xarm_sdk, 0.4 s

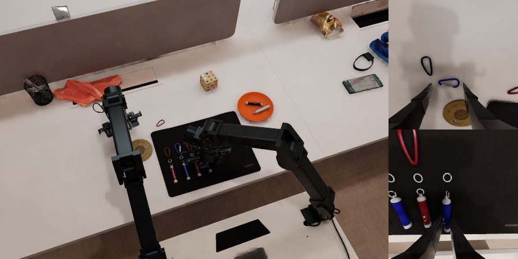R 295 18 25, 3 -1 -100, -5 -100 1, 12. L 543 289 28, 16 4 -99, 15 -99 -2, 58. Camera -238 265 1246, 49 -17 -86, -33 -94 0
right.set_servo_cartesian([294.5, 17.9, 24.6, 179.7, -2.0, -2.9])
right.set_gripper_position(114)
left.set_servo_cartesian([542.7, 288.8, 28.1, -178.9, -9.6, 8.7])
left.set_gripper_position(562)

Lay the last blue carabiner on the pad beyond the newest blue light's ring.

right.set_servo_cartesian([295.2, 16.7, 21.4, 179.3, -2.0, -2.3])
right.set_gripper_position(0)
left.set_servo_cartesian([543.4, 287.7, 30.4, -179.5, -9.7, 8.3])
left.set_gripper_position(571)
